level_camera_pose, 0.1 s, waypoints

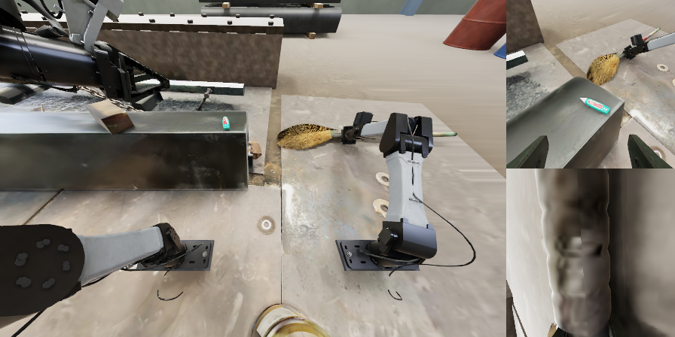R 561 585 686, 23 69 69, 3 70 -71, 26. L -202 122 326, 65 41 64, 71 -1 -71, 71. Camera 602, 0 80 60, 100 0 0
R640646421523569569503570429026 L449531331565541564571499429071

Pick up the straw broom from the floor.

R640629419521557579503581441000 L450530331565542564570499429070
